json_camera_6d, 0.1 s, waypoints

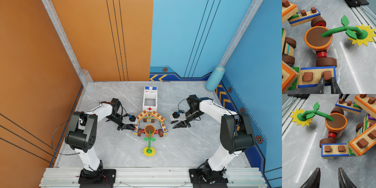R 202 193 835, -73 55 40, -24 -75 62, 31. L -49 216 849, 76 55 33, -26 73 -63, 12. Camera 871, -1 -65 -76
{"right": {"position": [0.202, 0.193, 0.835], "rotation": [-0.638, -0.358, -0.681, -0.235, -0.752, 0.616], "gripper": 0.031}, "left": {"position": [-0.049, 0.216, 0.849], "rotation": [0.594, -0.394, -0.701, -0.257, 0.733, -0.629], "gripper": 0.012}}

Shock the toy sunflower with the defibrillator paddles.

{"right": {"position": [0.197, 0.200, 0.832], "rotation": [-0.598, -0.405, -0.691, -0.233, -0.737, 0.634], "gripper": 0.030}, "left": {"position": [-0.049, 0.217, 0.849], "rotation": [0.594, -0.390, -0.703, -0.257, 0.737, -0.626], "gripper": 0.000}}
